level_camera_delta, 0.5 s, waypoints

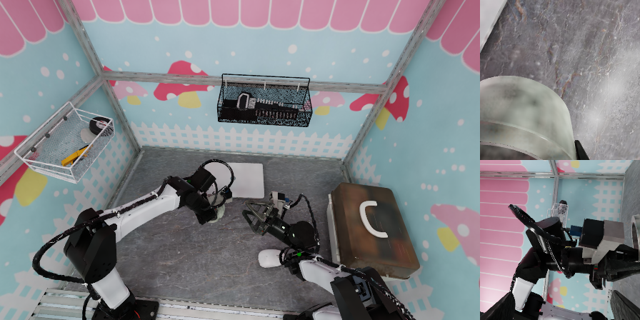R 31 624 351, -84 -16 51, -11 99 13, 84. L -92 753 391, 36 93 11, 45 -7 -89, 18. Camera 874, 1 74 67, 100 -1 0

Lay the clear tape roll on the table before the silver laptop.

R500496488490502505501 L490540498484483540482
